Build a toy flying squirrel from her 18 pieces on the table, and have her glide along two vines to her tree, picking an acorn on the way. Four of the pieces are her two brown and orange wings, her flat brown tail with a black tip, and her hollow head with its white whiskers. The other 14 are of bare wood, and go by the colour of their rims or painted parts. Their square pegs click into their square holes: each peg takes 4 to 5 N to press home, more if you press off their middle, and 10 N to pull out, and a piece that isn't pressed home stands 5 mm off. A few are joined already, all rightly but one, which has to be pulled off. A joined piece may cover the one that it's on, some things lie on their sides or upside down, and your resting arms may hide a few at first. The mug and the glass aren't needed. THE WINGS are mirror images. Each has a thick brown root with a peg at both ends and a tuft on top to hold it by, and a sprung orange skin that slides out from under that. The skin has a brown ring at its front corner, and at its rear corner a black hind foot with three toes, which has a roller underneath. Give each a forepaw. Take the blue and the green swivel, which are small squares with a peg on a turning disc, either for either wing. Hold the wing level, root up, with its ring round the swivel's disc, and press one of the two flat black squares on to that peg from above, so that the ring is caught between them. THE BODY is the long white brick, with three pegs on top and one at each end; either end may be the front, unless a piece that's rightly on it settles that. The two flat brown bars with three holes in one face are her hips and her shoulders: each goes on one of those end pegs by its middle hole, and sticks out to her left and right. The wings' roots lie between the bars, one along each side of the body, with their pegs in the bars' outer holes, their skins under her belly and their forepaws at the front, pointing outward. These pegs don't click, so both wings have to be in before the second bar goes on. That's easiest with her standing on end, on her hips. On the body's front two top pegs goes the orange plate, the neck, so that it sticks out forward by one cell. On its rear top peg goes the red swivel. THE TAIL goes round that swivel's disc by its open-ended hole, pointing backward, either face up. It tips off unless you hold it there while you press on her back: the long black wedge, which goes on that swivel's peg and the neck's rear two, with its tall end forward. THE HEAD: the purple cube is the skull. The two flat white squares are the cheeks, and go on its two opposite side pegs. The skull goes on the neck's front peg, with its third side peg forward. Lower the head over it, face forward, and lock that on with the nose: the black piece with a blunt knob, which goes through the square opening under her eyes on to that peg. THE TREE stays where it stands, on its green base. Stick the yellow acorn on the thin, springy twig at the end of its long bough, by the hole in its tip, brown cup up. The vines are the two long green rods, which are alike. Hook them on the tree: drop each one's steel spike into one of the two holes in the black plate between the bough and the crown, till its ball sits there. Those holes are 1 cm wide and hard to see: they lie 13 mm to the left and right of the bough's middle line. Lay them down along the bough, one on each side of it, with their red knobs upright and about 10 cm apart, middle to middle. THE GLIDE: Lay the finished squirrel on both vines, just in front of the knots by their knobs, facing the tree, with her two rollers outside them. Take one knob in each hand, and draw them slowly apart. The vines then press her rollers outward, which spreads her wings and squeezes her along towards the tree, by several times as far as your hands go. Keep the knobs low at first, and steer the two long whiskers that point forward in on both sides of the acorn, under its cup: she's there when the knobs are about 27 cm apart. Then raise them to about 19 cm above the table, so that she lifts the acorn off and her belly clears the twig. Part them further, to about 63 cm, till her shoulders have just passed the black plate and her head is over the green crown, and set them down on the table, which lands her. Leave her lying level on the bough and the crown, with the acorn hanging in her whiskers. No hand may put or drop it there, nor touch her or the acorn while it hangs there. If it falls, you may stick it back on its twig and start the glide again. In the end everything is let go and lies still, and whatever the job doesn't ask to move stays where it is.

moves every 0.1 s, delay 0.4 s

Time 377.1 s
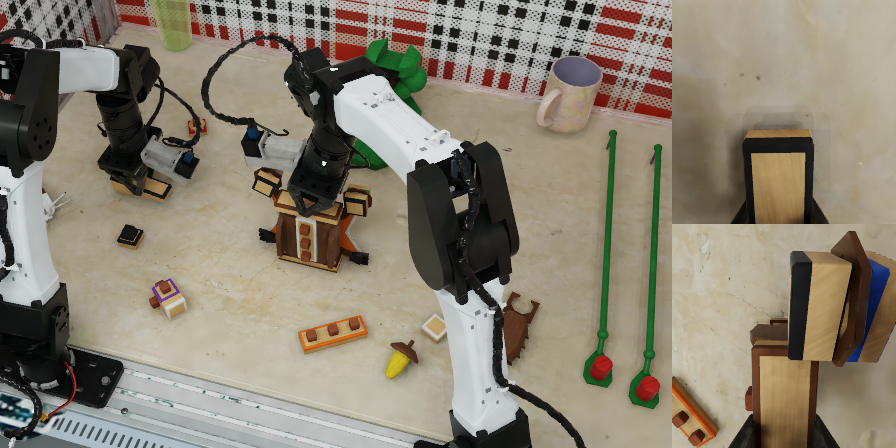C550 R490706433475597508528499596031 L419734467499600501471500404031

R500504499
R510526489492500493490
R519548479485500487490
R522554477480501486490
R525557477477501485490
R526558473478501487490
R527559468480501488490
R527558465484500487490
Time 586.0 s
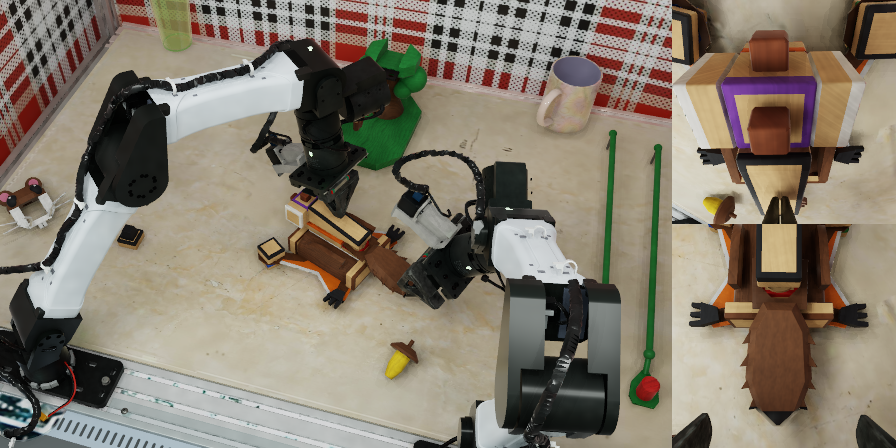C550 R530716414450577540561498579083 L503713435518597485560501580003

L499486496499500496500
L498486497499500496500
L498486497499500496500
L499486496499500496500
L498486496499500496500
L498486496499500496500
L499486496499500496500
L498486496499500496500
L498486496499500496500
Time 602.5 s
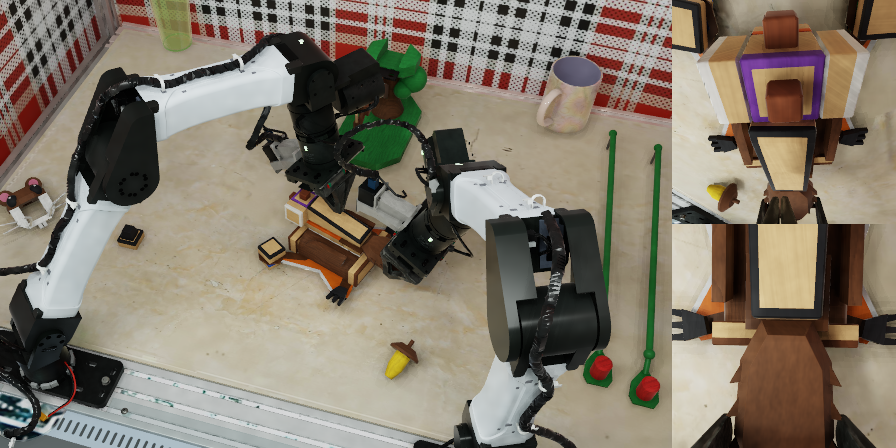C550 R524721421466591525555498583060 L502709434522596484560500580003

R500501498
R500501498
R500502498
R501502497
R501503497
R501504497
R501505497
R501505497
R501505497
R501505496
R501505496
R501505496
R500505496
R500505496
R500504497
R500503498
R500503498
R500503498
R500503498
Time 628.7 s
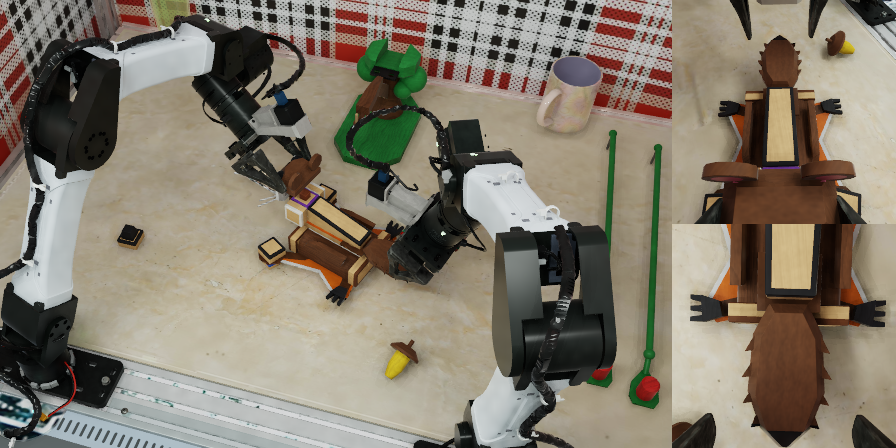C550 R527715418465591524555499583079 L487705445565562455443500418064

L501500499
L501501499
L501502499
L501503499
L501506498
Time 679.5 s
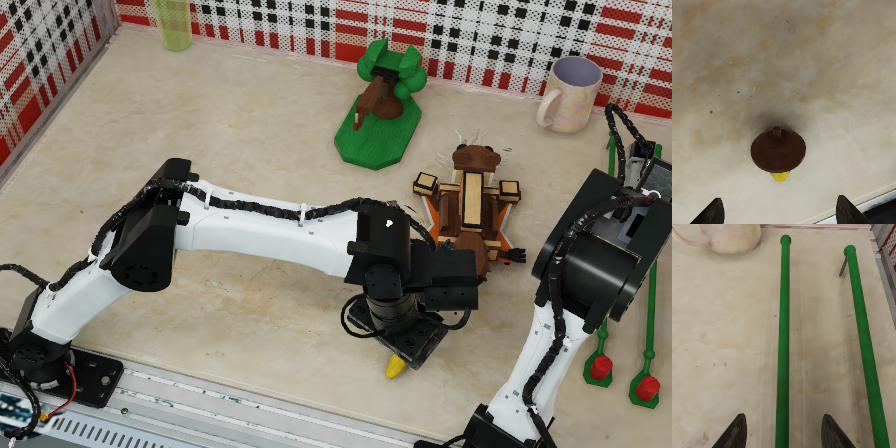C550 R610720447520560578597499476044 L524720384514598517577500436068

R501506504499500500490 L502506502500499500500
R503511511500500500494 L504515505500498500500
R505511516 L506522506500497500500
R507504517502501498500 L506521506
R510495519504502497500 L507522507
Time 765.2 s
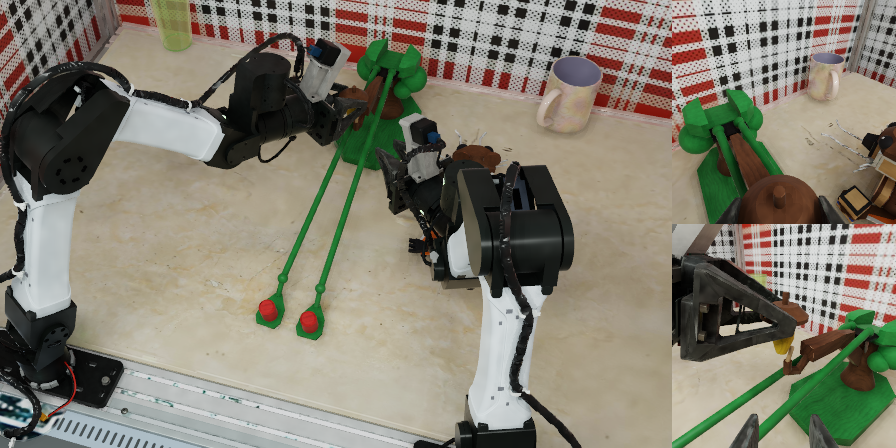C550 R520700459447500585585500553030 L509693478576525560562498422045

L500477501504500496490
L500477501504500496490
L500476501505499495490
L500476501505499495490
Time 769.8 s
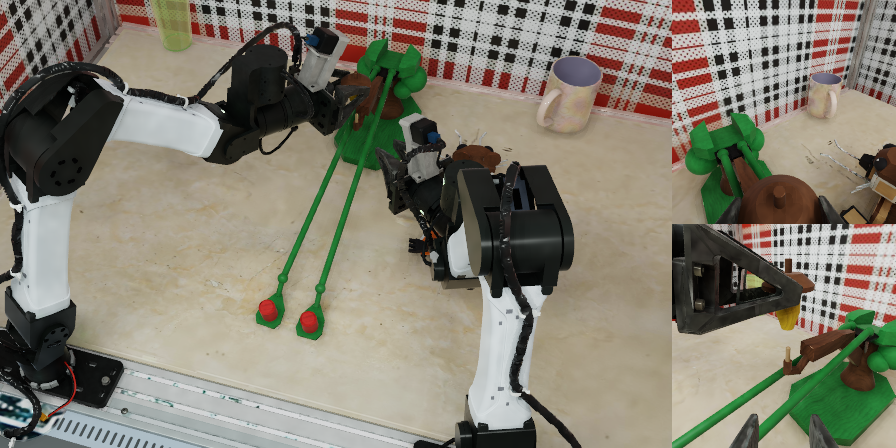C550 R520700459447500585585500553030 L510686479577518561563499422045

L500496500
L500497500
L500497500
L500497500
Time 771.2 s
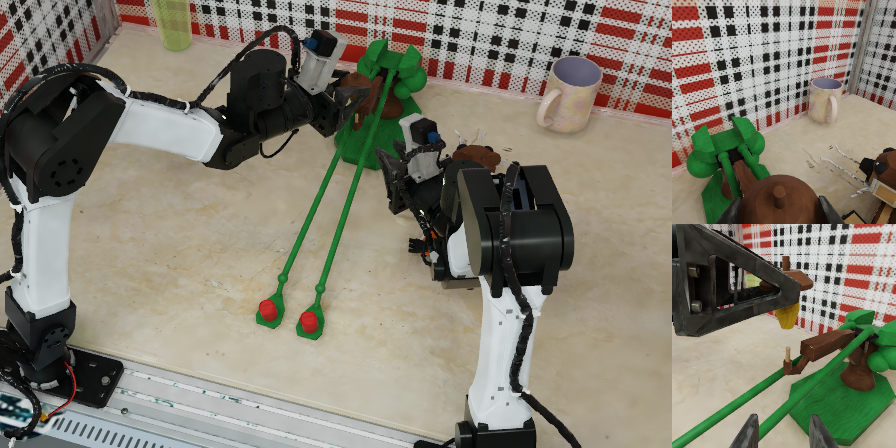C550 R520700459447500585585500553030 L510686478577515562563499423045

L502521502
L502521502498500502490
L502521502498500502490
L502520502497500503490
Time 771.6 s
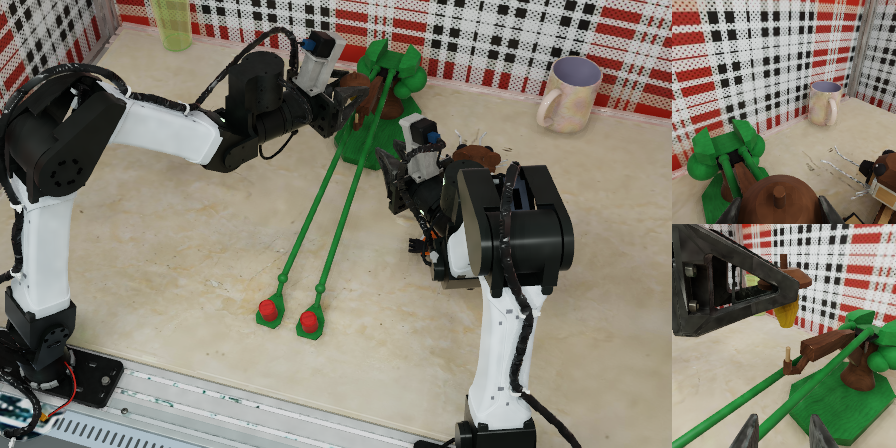C550 R520700459447500585585500553030 L510686478577513563563499423045

L502519502497500503490
L502519502497500503490
L502519502497500503490
L502519502497500503490
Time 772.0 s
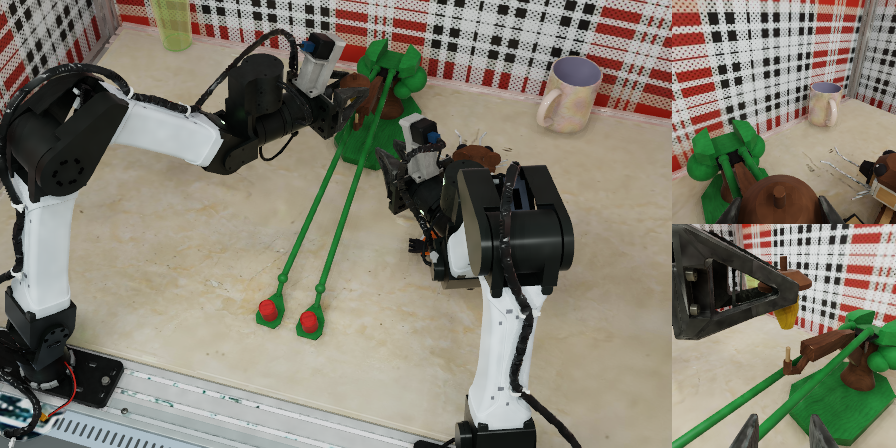C550 R520700459447500585585500553030 L510686478577512563563499423045

L502519502497500503490
L502519502497500503490
L502516501498500502490
L501510501
L500504500
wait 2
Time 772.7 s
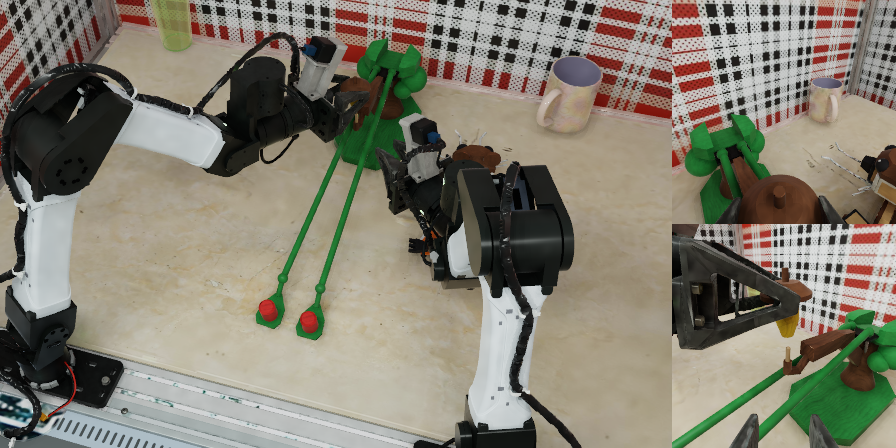C550 R519700459447500585585500553030 L510689478577514563563499423045

hold
L500502500
L500503500
L500504500
L500505500
L500506500
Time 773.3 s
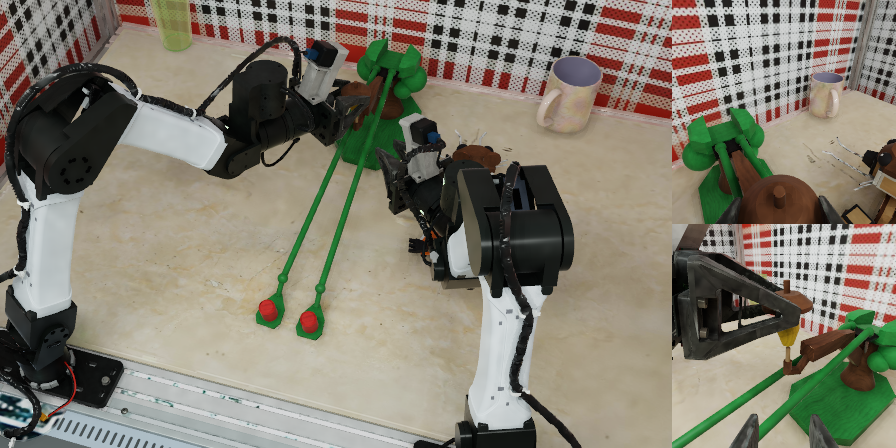C550 R519700459447500585585500553030 L510691478577515562563499423045

L500505500
L500506500
L500507500
L500507500
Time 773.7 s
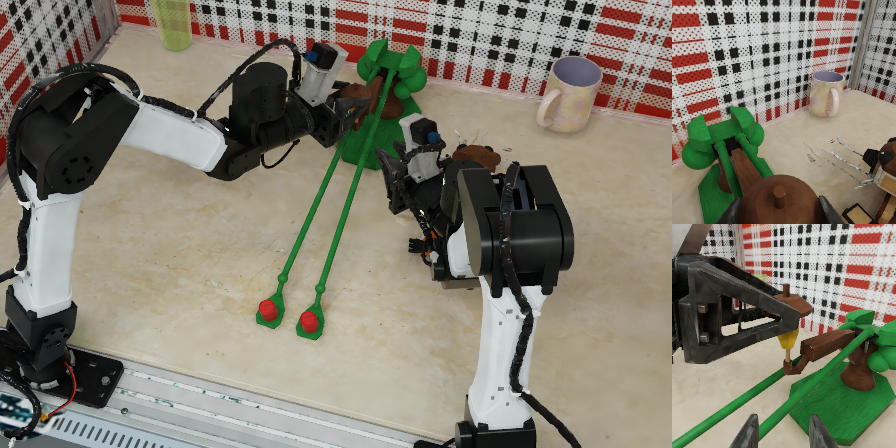C550 R519700459447500585585500553030 L510691478577515562563499423045

L500505500
L500504501
L500503501
L500503501
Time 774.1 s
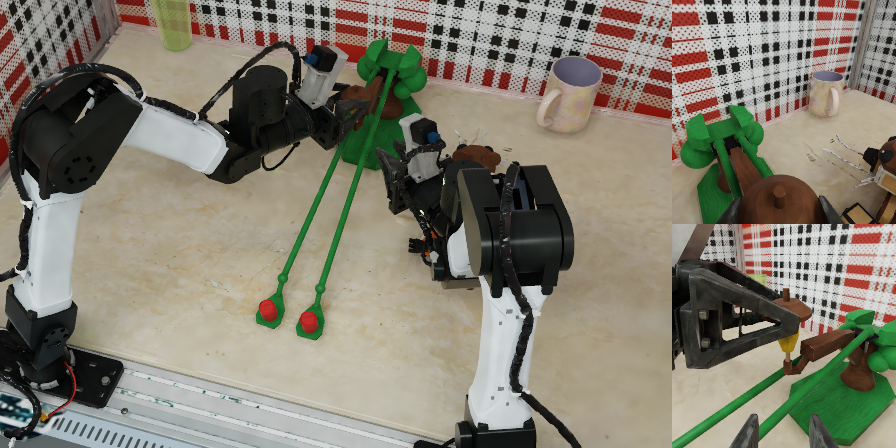C550 R519700459447500585585500553030 L510693478577514562563499422045

hold
hold
hold
L499501500499500500524
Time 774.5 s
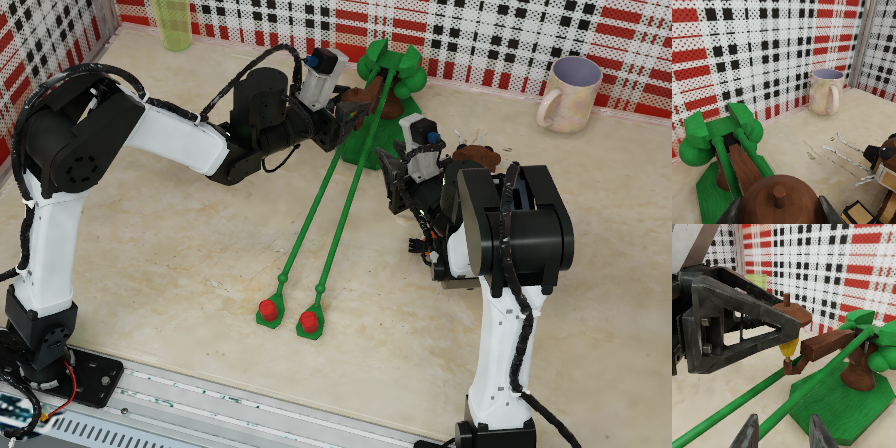C550 R519700459447500585585500553030 L510693478577515562563499422045

L499501500499500500524
L499501500499500501522
hold
hold
hold
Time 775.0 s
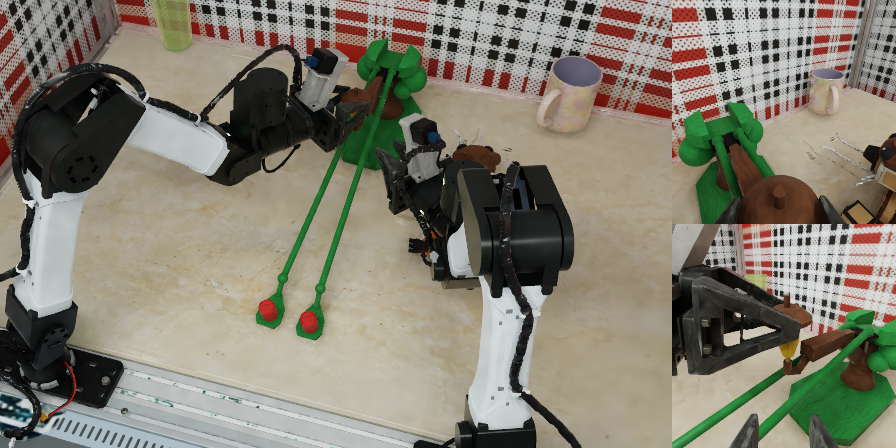C550 R519700459447500585585500553030 L510694478577515562563499422056

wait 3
L496500497
L493498494
L483496486
L475488480
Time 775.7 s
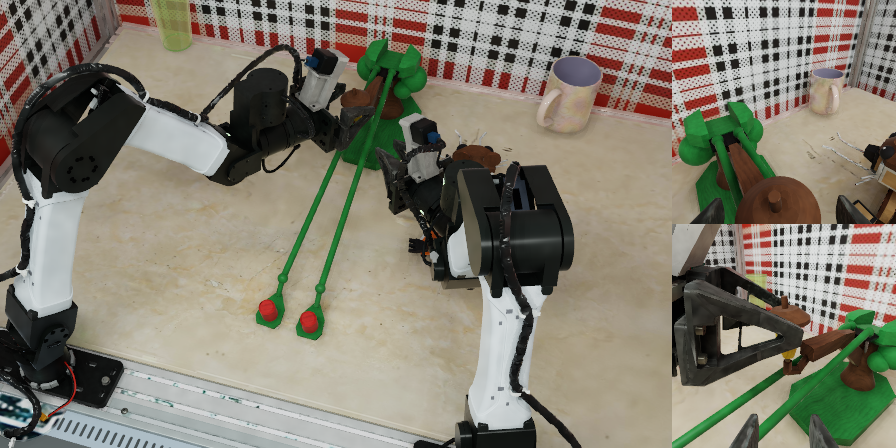C550 R519700459447500585585500553030 L510694478577515562563499422068

L469480473503502498500
L468475469504503498500
L468485457505510505500
L469496447505517513500
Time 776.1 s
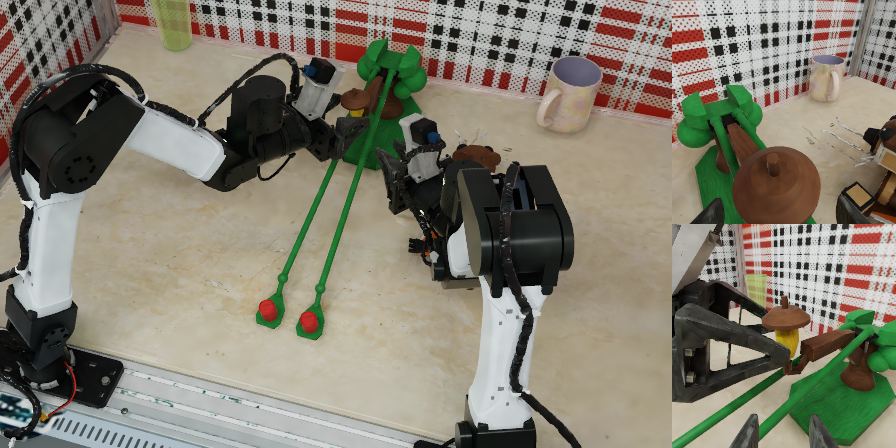C550 R519700459447500585585500553030 L507699475576520562563499423068

L469507439505522520500
L470516434504525524500
L469524431503527527500
L468530429502528530500
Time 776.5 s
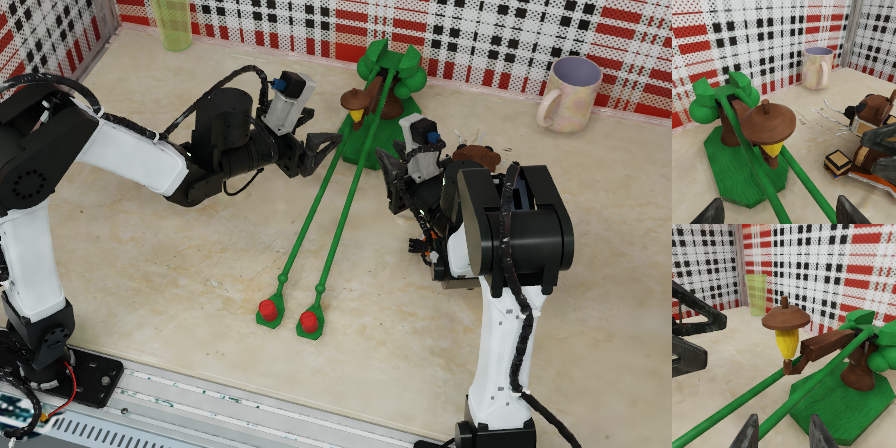C550 R519700459447500585585500553030 L497696464578522559560501420068

L467534426501528531500
L465537424500528532500
L463541421499529533500
L460543422498528534500
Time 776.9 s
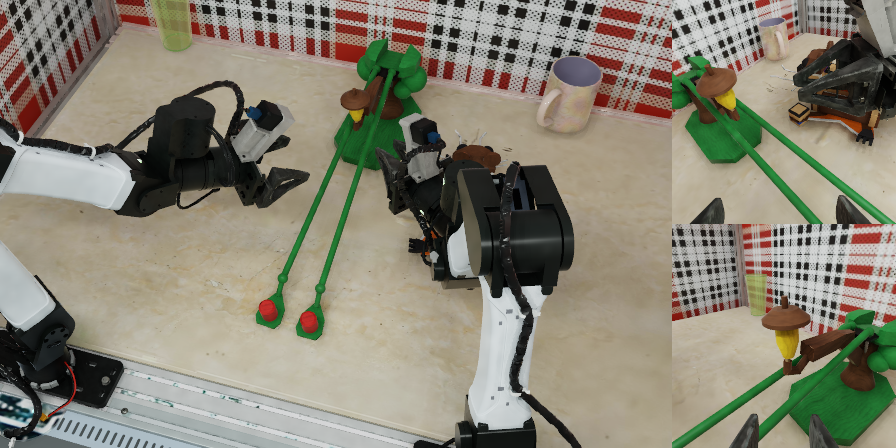C550 R519700459447500585585500553030 L486697445583536544541515410068

L461549428498525532500
L463554435498523530500
L476552457498515523500
L490545477499509516500
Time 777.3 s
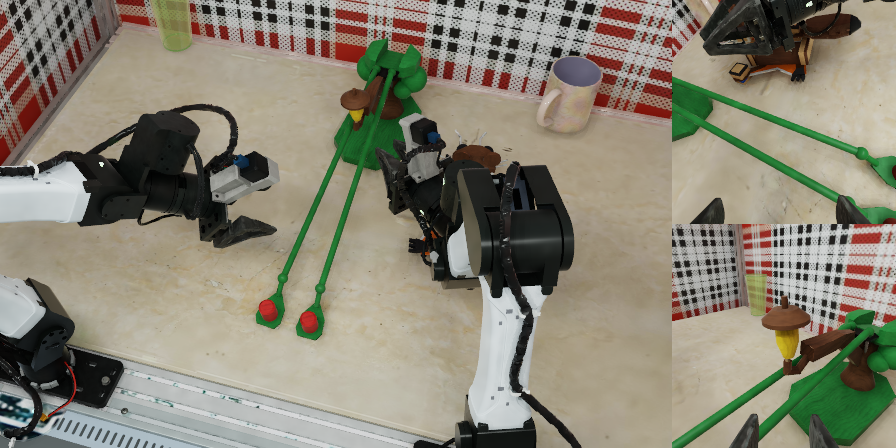C550 R519700459447500585585500553030 L478702424579556525511526404068

L500531493500503509500
L506519499501501503500
L507506501
L506500502502501498500
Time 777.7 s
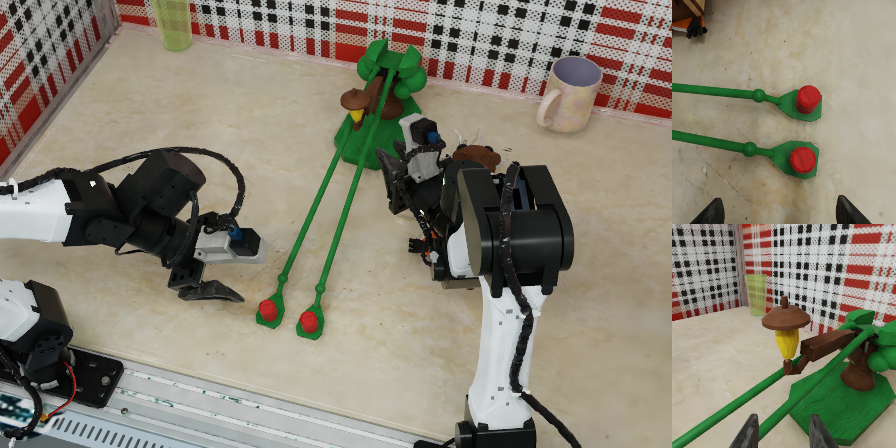C550 R519700459447500585585500553030 L470715406566575507483523404068

L504499501
hold
hold
L504503499500501499476
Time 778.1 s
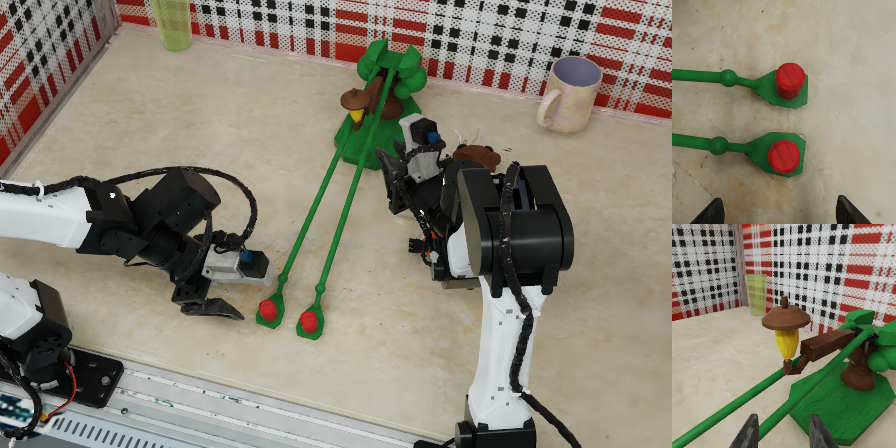C550 R519700459447500585585500553030 L470722405561579505480522404068

L506506498500501499476
L510512497500501500487
L512515496
L511512498
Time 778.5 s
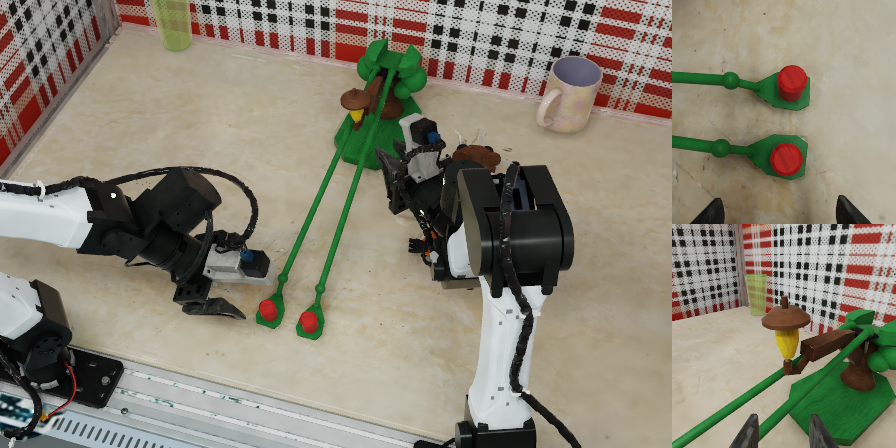C550 R519700459447500585585500553030 L471722405561579505480522405063

L510509500
L510506502
L509507501
L506506500
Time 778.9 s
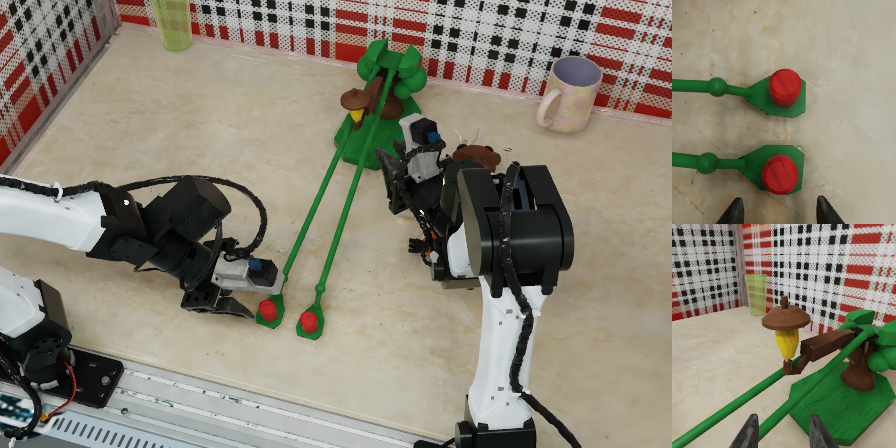C550 R519700459447500585585500553030 L473726404560580504478522405045

L506506500
L506506500
L506507499
L505506499
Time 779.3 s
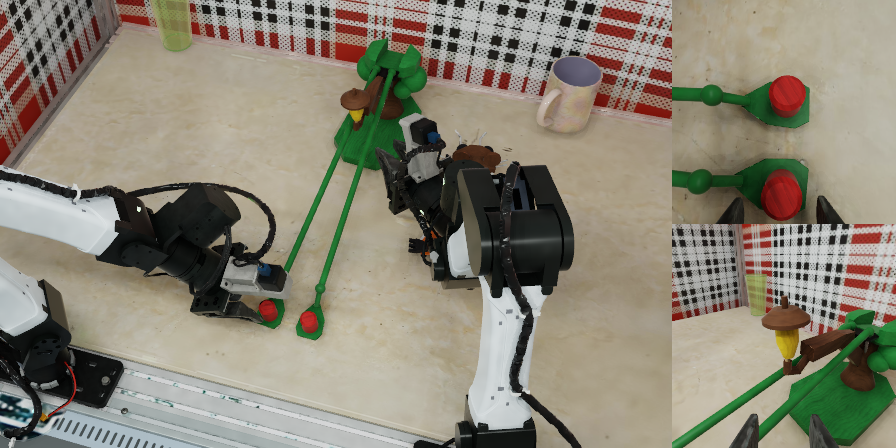C550 R519700459447500585585500553030 L476729404561579505478523405045

L504504499
L502503500
L501502499
L500502499
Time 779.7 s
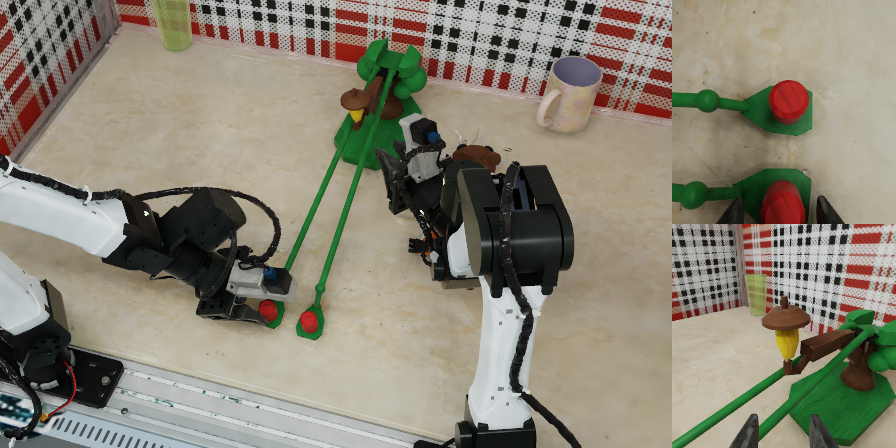C550 R519700459447500585585500553030 L478730404561579505478523405045

L499503499
L499503499
L499503498
L499503498
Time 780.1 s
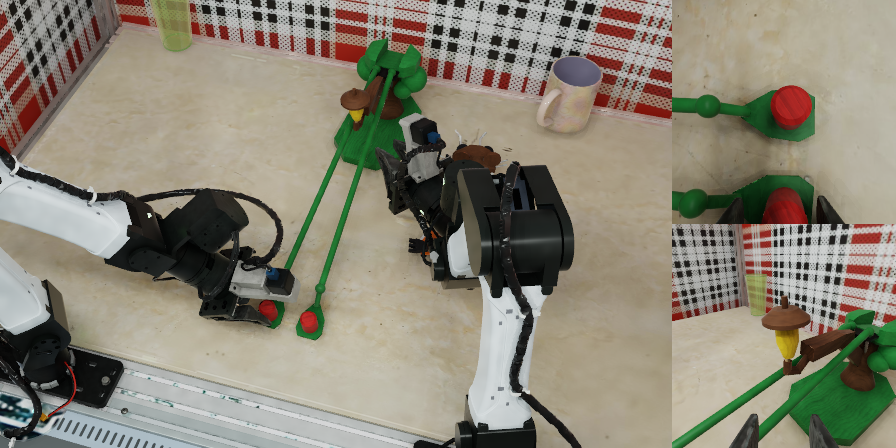C550 R519700459447500585585500553030 L479731404562579505478523405045

L499503498
L499503499
L499503499
L499503499
L499502499
L499502499
L499502499
L499501499
L499501499
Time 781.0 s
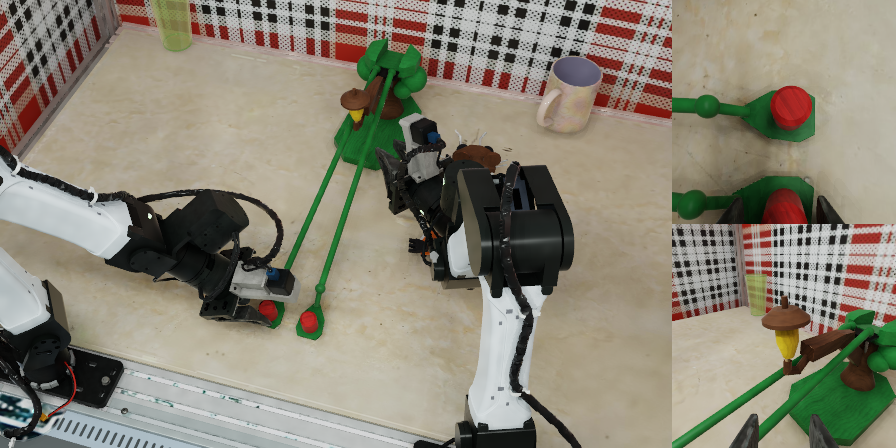C550 R519700459447500585585500553030 L479731404562579505479523405045

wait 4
L500501499500501500495
L500501499500501500495
L500500499500501500494
L500500499500501500494
L500500499500501500494
L500500500500501500494
L500500499500501500494
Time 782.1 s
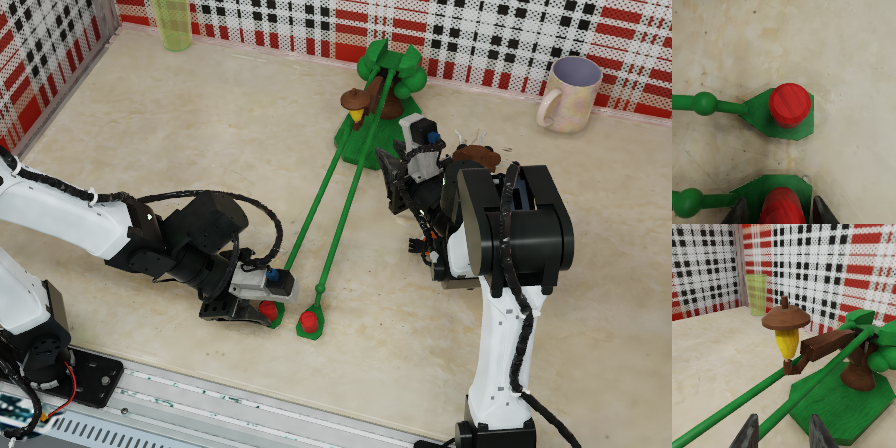C550 R519700459447500585585500553030 L478731404561579505479523405039

L500500499500501500494
L500500499500501500494
L500500499500501500494
L500500499500501500494
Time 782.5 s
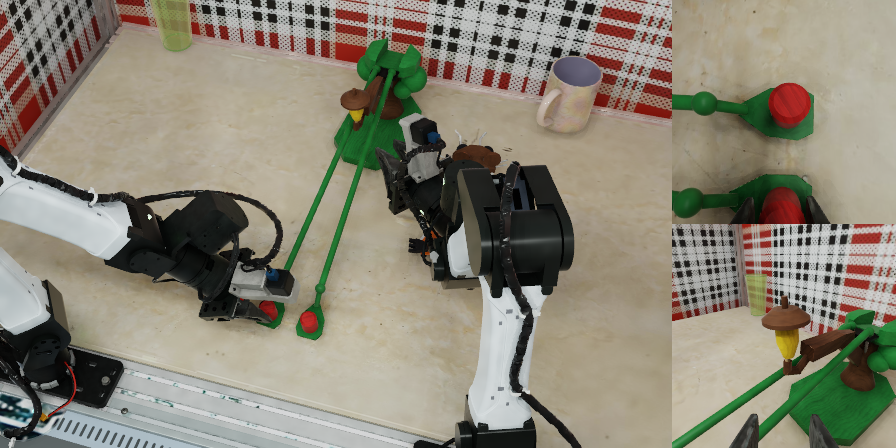C550 R519700459447500585585500553030 L478731404561579505479523405031

L500500499500501500494
L500500499500501500495
L500500500500501500495
L500500500500500500507
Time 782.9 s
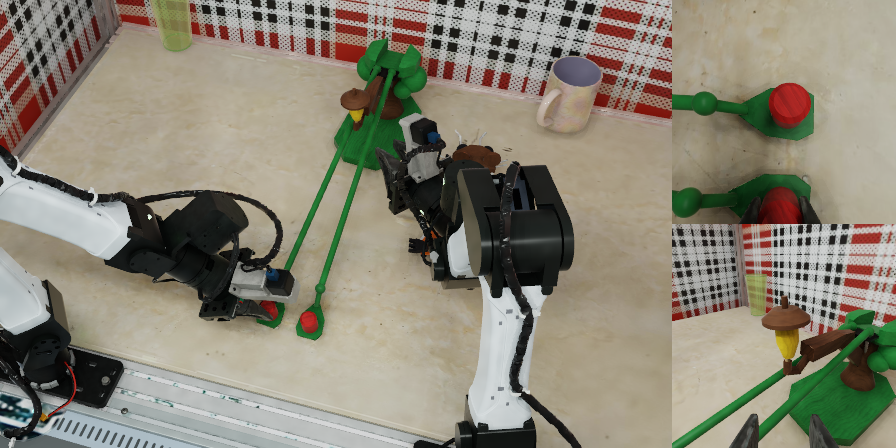C550 R519700459447500585585500553030 L478731404561579505479523405024

hold
hold
hold
L498496500499500500500
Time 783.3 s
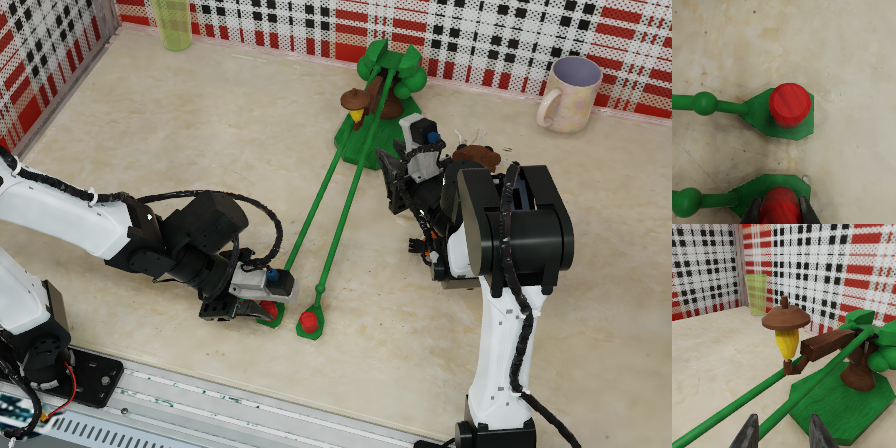C550 R519700459447500585585500553030 L478731404561579505479523405024

L495492500
L489492502498498499500
L484492504497498499500
L486495504498497499500
L487498506498497499500
L488499504
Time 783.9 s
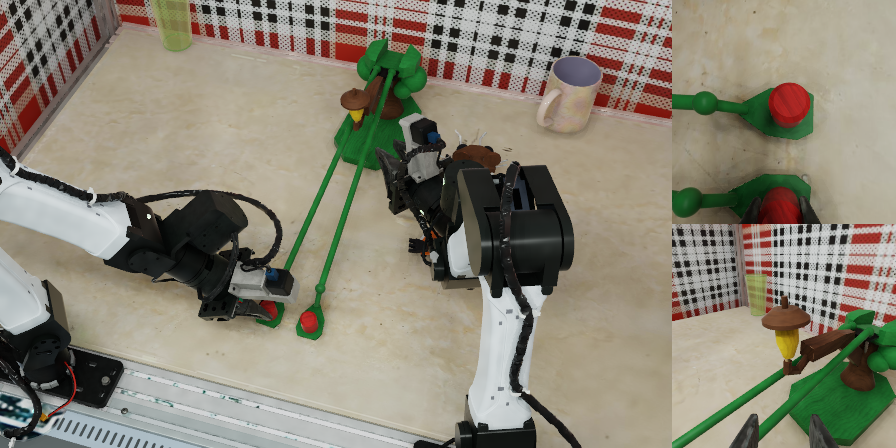C550 R519700459447500585585500553030 L478731404562579505479522405024

L488499505499498499500
L490499503499498499500
L492501502
L494503503500498499500
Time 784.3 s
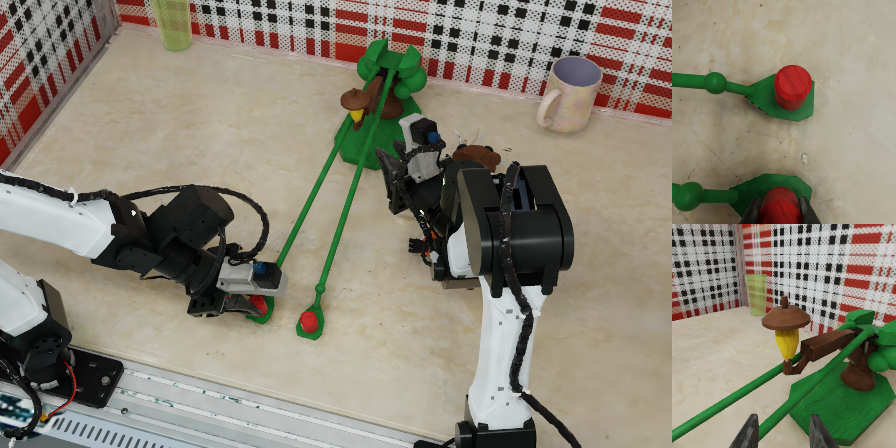C550 R519700459447500585585500553030 L474730405562578506482521404024

L495504503
L497503503
L497503503500499498500
L497502502
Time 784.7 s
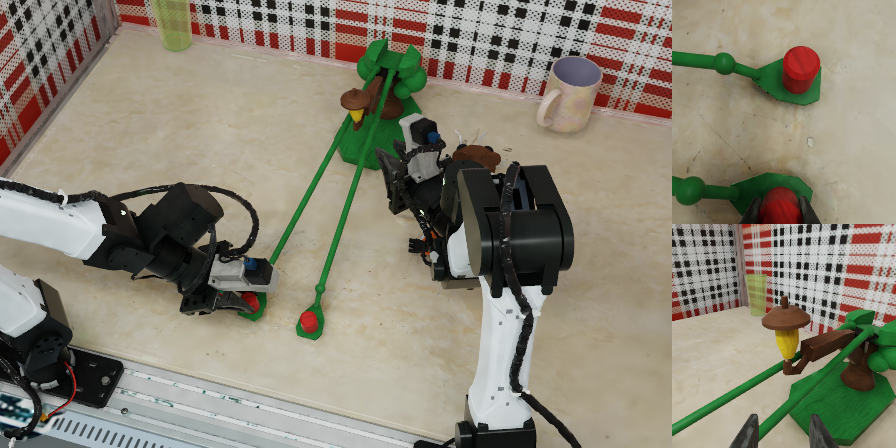C550 R519700459447500585585500553030 L471730407563578507485521404024

L498501502
L499500501
hold
hold
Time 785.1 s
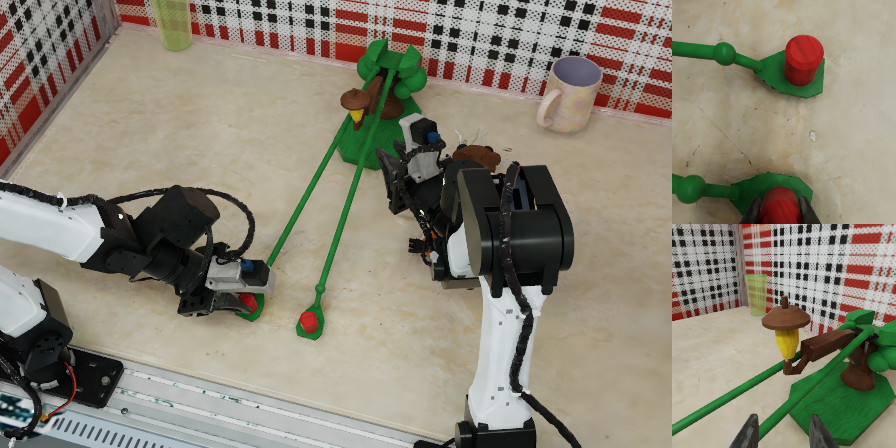C550 R519700459447500585585500553030 L470731407564577508485522404024

hold
hold
hold
hold
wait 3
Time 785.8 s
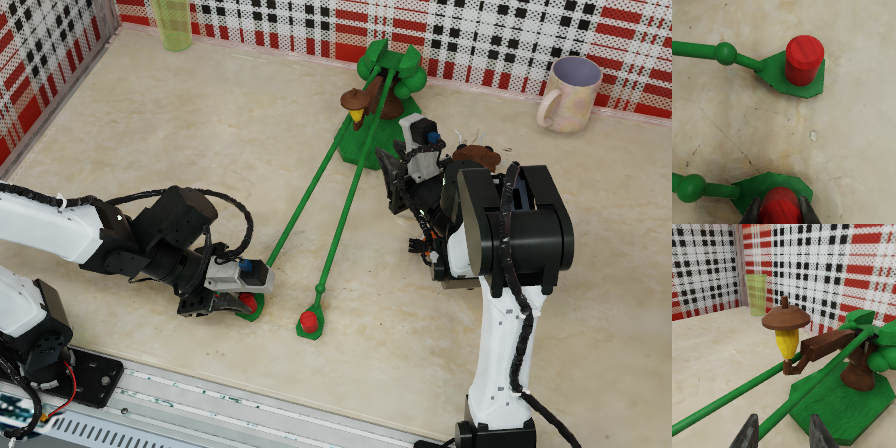C550 R519700459447500585585500553030 L470731407564576508486522404024

hold
R505497497495503499523 L499500501500499501520
R510493494490506498523 L499500501500499501520
R518492489482510496513 L496496500500499501513
R526493486476513495500 L493493500
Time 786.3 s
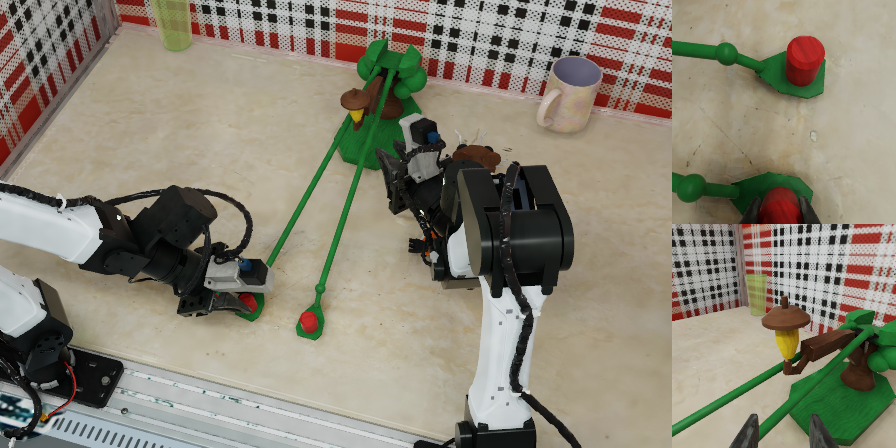C550 R519700459447500585585500553030 L470731407565576508486522403024

R532507485470516493500 L485483499
R534521485465517493500 L479477498
R533528485463517492500 L479479496
R533528483463517492500 L483484494499502502500
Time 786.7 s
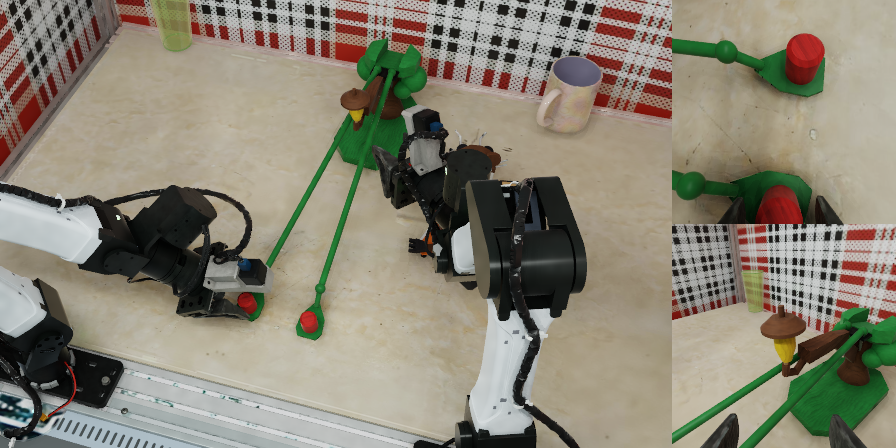C550 R521695457450507587587502550053 L470731407564576508486522403043

R533524480465516492500 L491492494498503503500
R533520478466516492500 L497494495498503502500
R533517476467516492500 L502493497499503501500
R532515475467516492500 L504491499
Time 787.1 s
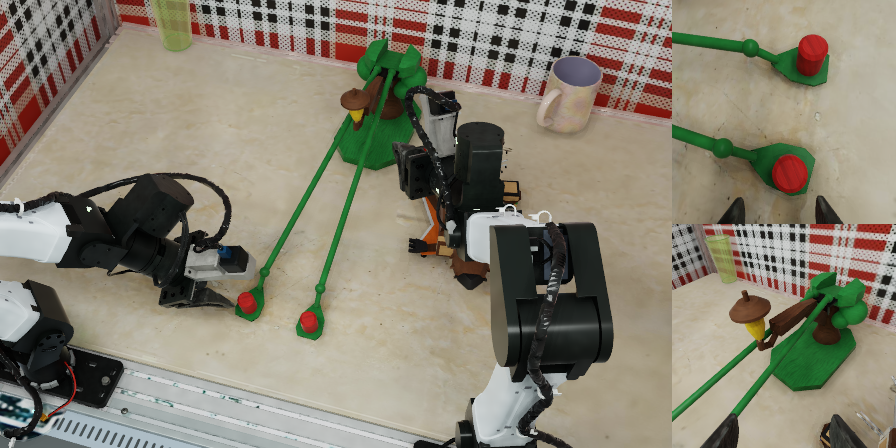C550 R529693453464532588593508535053 L464725408566575511490524403043

R533513473467516493500 L506490500
R533514472466517493500 L506490501
R534519470464518493500 L506490501
R534523467462518493500 L506490501
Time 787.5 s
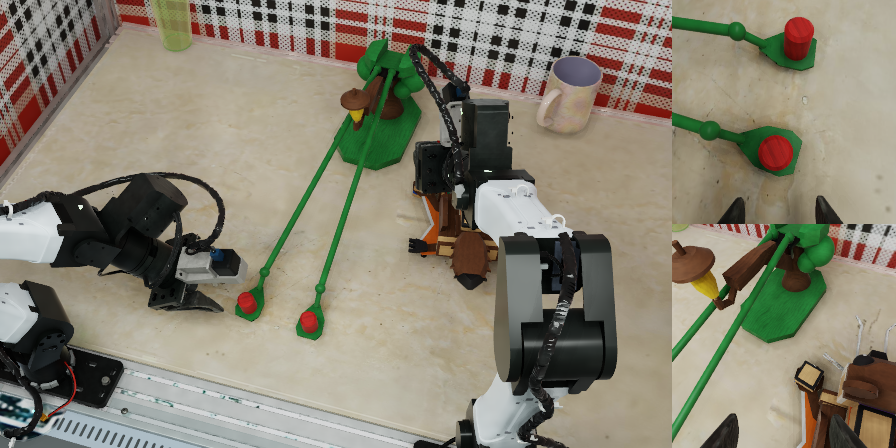C550 R537696450479558579598509519053 L461725406563577509488521403043

R528526471468515494500 L506490501
R521527477475511496500 L506490501
R513529484483507497500 L506491501
R509527492489504498500 L503495500
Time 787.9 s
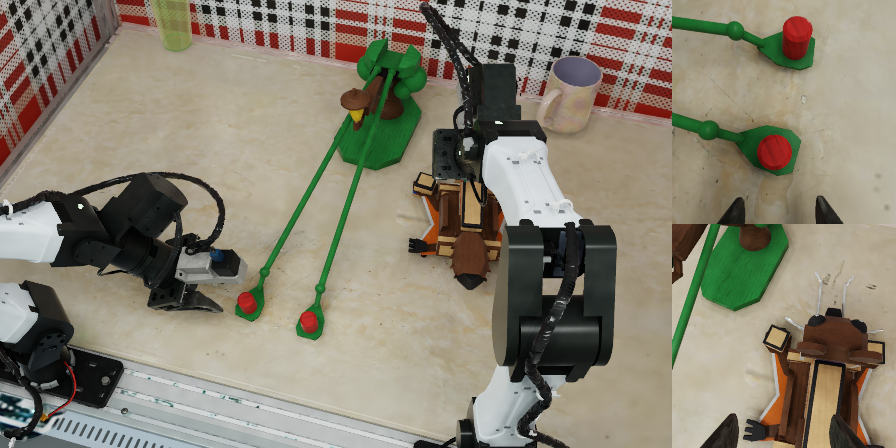C550 R546695447494577563600506503053 L461725406563577509488521403043

R507520498494503499500
R506517499496503499500
R506514498496503499500
R505512497496503499500
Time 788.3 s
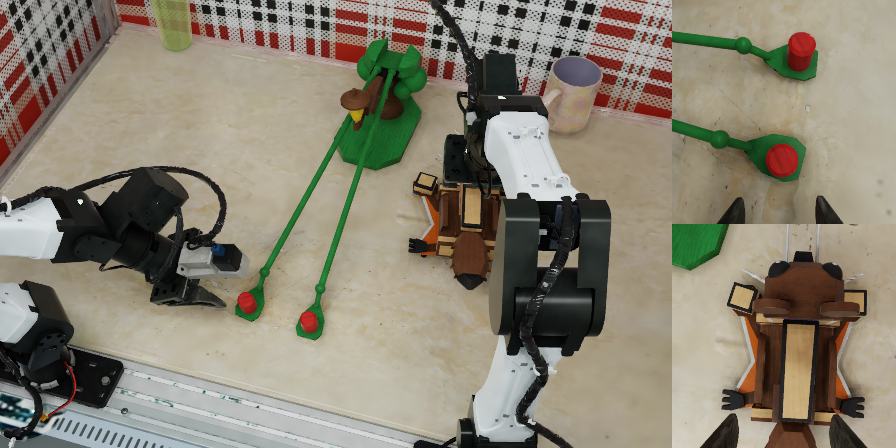C550 R551701443502589546600501493053 L463723407564576509487522403043

R505511496496502499500
R505510496497502499500
R504510496496502499500
R504510496496502499500
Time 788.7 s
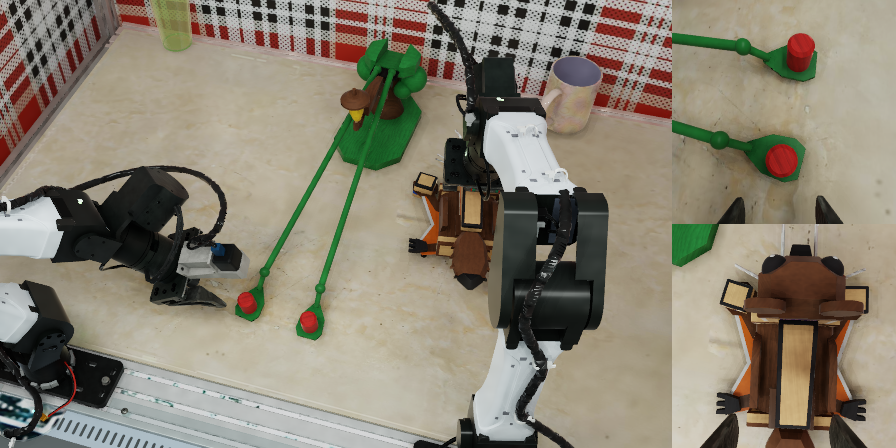C550 R551703443502589545600501493053 L463723407564576509487522403043

R505509496496502499500
R505509496496502499500
R504509496496502499500
R504509496496502499500
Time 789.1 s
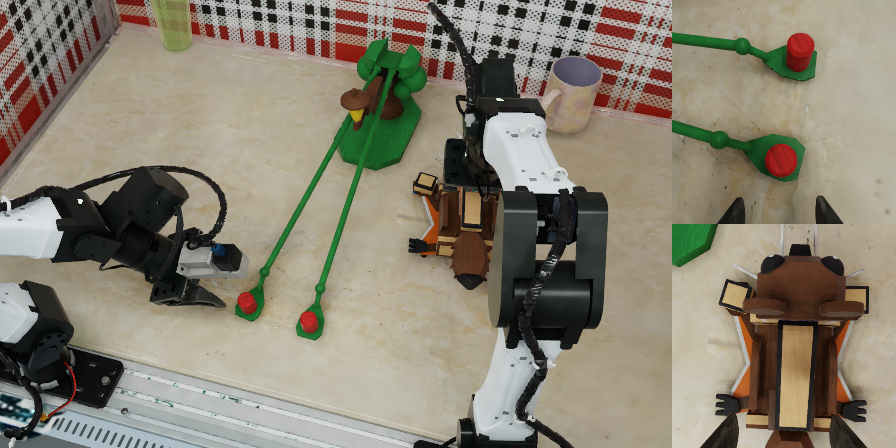C550 R551704444503589545600501492053 L463723407564576509487522403043

R504509496496502499500
R504509496496502499500
R504509496496502499500
R504508496497502500500
R503506496497501500500
R502504496
R501503496
R501503496
R501503496
R501503496
